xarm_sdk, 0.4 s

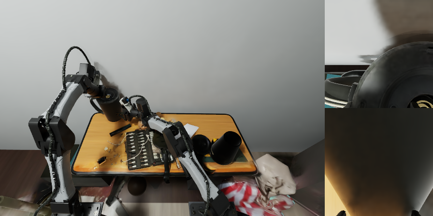R 524 187 89, 33 92 -20, 94 -34 -3, 60. L 553 289 201, 55 1 -84, 0 -100 -1, 52. Camera -73 -58 803, 66 -2 -75, -1 -100 2
right.set_servo_cartesian([523.7, 187.1, 89.1, -172.3, -78.2, 62.4])
right.set_gripper_position(549)
left.set_servo_cartesian([552.6, 289.0, 200.5, -179.5, -33.1, -0.3])
left.set_gripper_position(473)

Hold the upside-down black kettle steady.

right.set_servo_cartesian([522.1, 189.5, 98.6, -174.2, -79.3, 64.9])
right.set_gripper_position(547)
left.set_servo_cartesian([551.6, 289.2, 197.6, -180.1, -33.1, -1.0])
left.set_gripper_position(617)
